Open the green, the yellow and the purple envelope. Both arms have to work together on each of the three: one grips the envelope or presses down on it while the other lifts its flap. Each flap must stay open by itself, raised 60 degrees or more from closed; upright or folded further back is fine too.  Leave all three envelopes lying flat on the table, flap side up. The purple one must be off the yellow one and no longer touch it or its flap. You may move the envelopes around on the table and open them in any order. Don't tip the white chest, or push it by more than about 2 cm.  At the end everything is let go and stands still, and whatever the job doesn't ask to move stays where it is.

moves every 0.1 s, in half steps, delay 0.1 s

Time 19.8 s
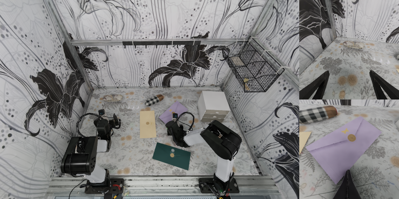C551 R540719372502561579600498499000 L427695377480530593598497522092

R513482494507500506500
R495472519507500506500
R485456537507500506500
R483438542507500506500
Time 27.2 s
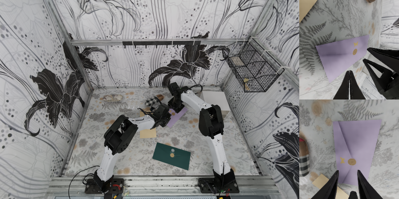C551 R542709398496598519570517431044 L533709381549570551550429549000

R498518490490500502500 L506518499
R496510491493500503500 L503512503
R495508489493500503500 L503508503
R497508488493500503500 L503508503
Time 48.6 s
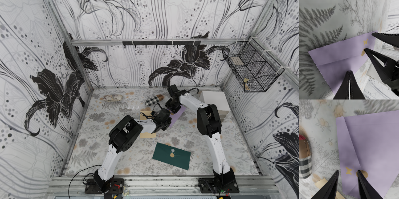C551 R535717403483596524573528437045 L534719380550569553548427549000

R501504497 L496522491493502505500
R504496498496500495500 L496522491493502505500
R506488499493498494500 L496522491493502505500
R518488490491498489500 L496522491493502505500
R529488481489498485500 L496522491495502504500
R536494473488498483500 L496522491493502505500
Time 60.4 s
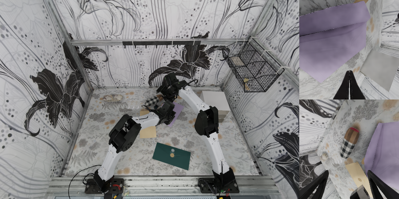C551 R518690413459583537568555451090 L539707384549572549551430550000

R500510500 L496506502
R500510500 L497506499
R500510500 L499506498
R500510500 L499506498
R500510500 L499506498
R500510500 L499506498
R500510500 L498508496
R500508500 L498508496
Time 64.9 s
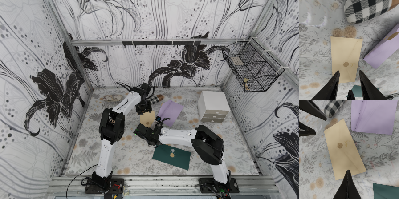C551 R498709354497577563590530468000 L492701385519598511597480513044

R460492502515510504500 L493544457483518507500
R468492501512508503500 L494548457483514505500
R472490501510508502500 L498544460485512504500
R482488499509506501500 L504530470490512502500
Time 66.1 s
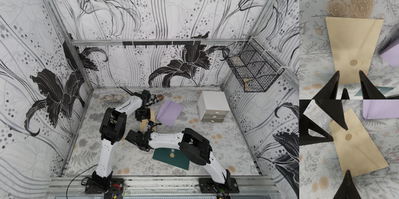C551 R488714353496575567589533468000 L490712376514599500599486506044

R498480501508504499500 L510492487
R496480502508504499500 L510492487
R498482501506504499500 L508492488
R502490499 L505494491
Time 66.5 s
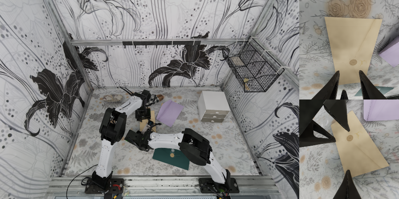C551 R487712353496573568589534468000 L490711376514599500599486506044

R506498499 L501498493
R504500500 L500502496
hold
hold
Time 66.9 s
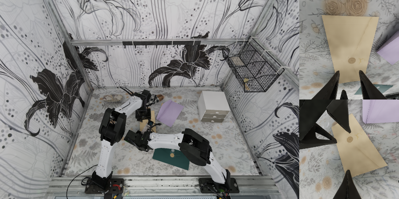C551 R487712353498572569588534468000 L491710375516599500599484504044

hold
hold
R519508514 L510508502
R534514524 L518514507
R546518530 L524518511
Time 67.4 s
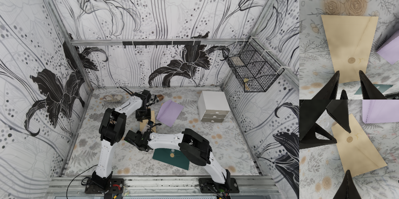C551 R488713353498572569589533468000 L491710375516599500599484504044

R537504530 L521520513
R515492524501498508500 L513536510
R495488513501496513500 L505548507495496504500
R493488505500496511500 L503544507497496503500
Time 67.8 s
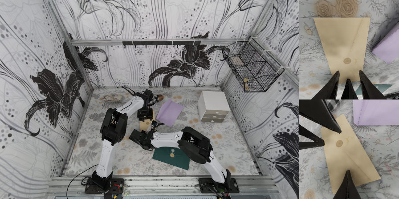C551 R494718357502572569589530466000 L494710376516599501599484502044

R496494500499496509500 L502544506497494503500
R497500497499496507500 L502544504497494503500
R498506496499496507500 L502544504494494502500
R498506496498496505500 L502542504494496502500
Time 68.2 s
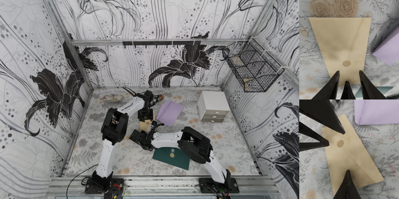C551 R494719357500571570589532467000 L495712376517599501599483502044

R501510493497498503500 L502544504495496504500
R504516489 L502544504495496504500
R505518487 L503544501495496504500
R506518489 L500542500495494504500
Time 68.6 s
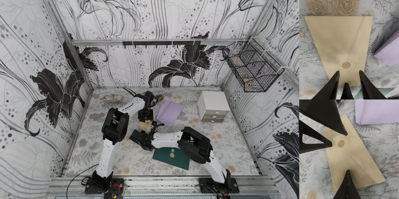C551 R493719357500571571588534467000 L495714376517599501599483501044

R506518489494496502500 L500538500495494504500
R506518489494496502500 L498536501494494502500
R505518487494496501500 L498534501494494502500
R507518486491496499500 L498534501495496504500
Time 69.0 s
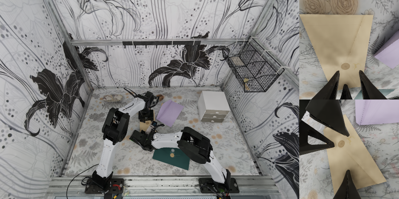C551 R493719358499569572588535467000 L496715376517599501599483502044

R507518486491496499500 L496534500495496504500
R507518486490496498500 L496528500495496504500
R506514489492496497500 L497516499
R506514489491496495500 L499504503
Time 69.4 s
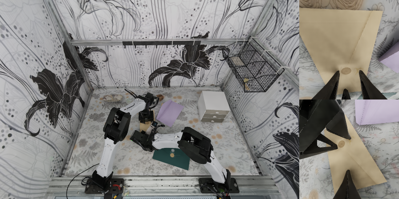C551 R493719358498569573587537467000 L496718376516599500599484503044

R506516489492498497500 L498504501
R504514489492498497500
R505514491492498497500
R505514491494498496500
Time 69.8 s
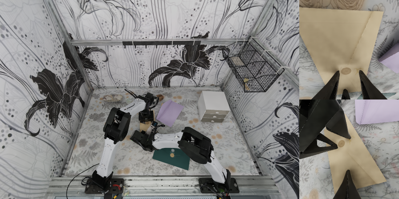C551 R493719357497569572587537467000 L496718376516599500599484504044

R505514491494498496500
R505514491496498495500
R505514491496498495500
R505514491496498495500
R505514491496498495500
R505514491496498495500
R505514491496498495500
R505518491496498495500 L511502504
R504522489496498495500 L522502506
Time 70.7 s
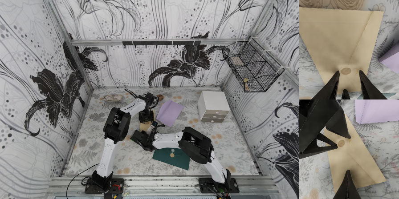C551 R493719357497570572587537467000 L496718376515599500599485504044

R504522489496498495500 L530502504
R504522489496498495500 L538500503
R504522489496498495500 L543500503501500493500
R504522489496498495500 L549498503502500490500
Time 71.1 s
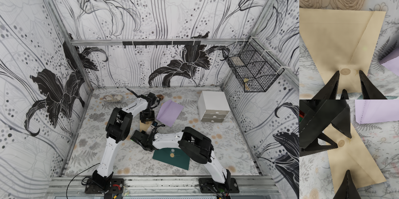C551 R493719357497570572587537467000 L497719377511599499599489505044

R504522489496498495500 L539496499501500491500
R504522489496498495500 L532492497499500492500
R505522491496498495500 L524482496498500490500
R505522491496498495500 L526476495498502490500
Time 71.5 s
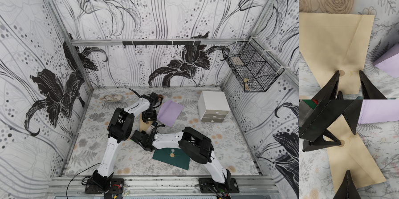C551 R493719357497570572587538467000 L499719378510599500599490505044

R505522491496498495500 L526474495500502489500
R505522491496498495500 L527468497500502489500
R504522489495498493500 L529462496502502488500
R504522489495498493500 L530456498502502488500
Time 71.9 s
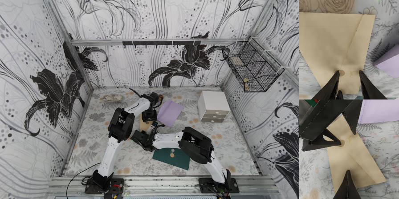C551 R493719357497570572587538467000 L499719378510600499599490506044

R505522491495498493500 L530452498503502488500
R505522491495498493500 L530456498503502488500
R504522489496498495500 L530462498503502488500
R505522491496498495500 L530464498503502488500
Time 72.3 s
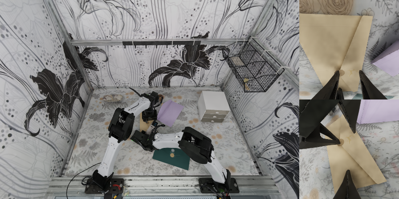C551 R493719357497570572587538467000 L500717378509600499599491506044

R505522491496498495500 L530464498503502488500
R504522489495498493500 L528466499503502488500
R505522491496498495500 L528466499503502488500
R505522491496498495500 L526470500503502488500
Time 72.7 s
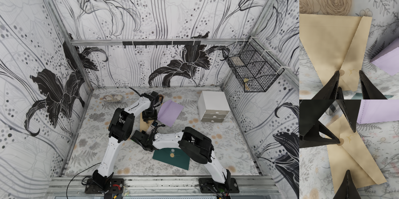C551 R493719357497570571587538467000 L500716377509600499599491506044

R505522491496498495500 L523472499502502488500
R504520494498500494500 L517476499502500490500
R502520495498500494500 L513478499502500490500
R502520495 L511482500503500492500
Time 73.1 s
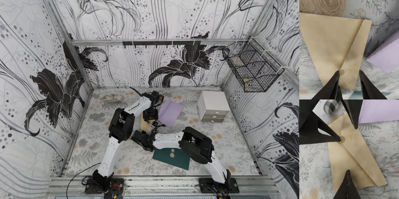C551 R493719357497570571587537467000 L502715377512599499599488505044

R502520495 L508486499
R502520495 L504496500
R502522495 L498508501
R502520495 L494514501
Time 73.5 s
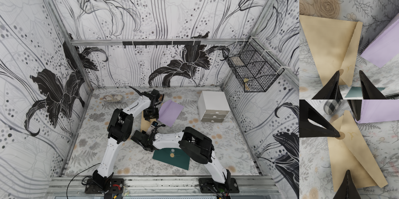C551 R493719357497570571587537467000 L504711377516599500599484505044

R502520495 L494514501
R502520495 L494512501
R502522495 L494508502
R502522495 L494506502
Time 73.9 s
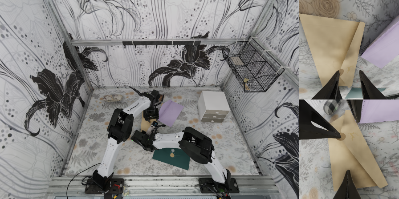C551 R494719357497570571587537467000 L504712377516599500599484505044

R500520496 L496506500
R502522495 L496506502
R500520496 L496506502
R500516496 L491498499499510498522
R498512496 L488492497500520496522
R489512500 L480488498499520492536
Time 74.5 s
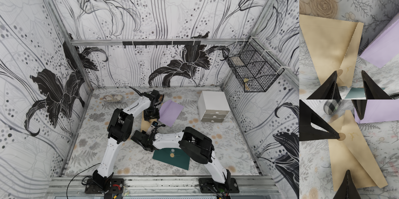C551 R494719357497570571587537467000 L505712377518598500598482503060

R479512502 L473482498498514490525
R460514508 L453476507499508487513
R441514515 L436472514502504488500
R446516512 L446470512505502491500
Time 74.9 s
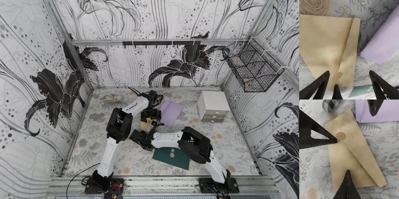C551 R492719357499573569589533467000 L503713376524597496597476498090

R450516511 L454470513507502495500
R455516511 L465474509506504499500
R449514513 L464478507504504500500
R461516510504502505500 L464478507
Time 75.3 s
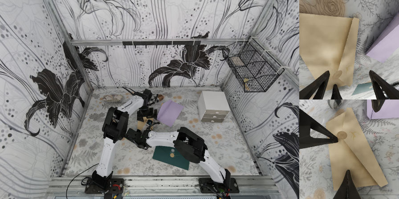C551 R486719358499573568589532467000 L498712378528596496596472497090

R467516510504502505500 L465480504
R470514511506502504500 L469478505
R462514512506502504500 L472480501
R462514512506502504500 L473478503
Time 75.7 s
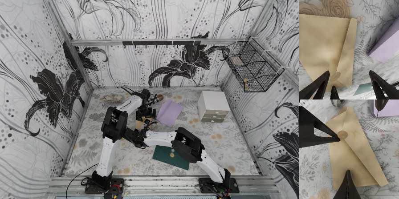C551 R483719359499574568589531467000 L496713379528596496596472497090

R465514511506502504500 L470478502
R478514509507502506500 L473478503
R489512509509502505500 L472480501
R489512509509504505500 L475478502
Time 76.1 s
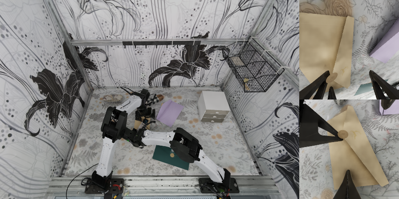C551 R480719359499574567589531467000 L495713379528596496596471497090

R488512507507504506500 L477478501
R489512509507504506500 L477476503
R489512509507502506500 L477476503
R489512509507502506500 L478480501
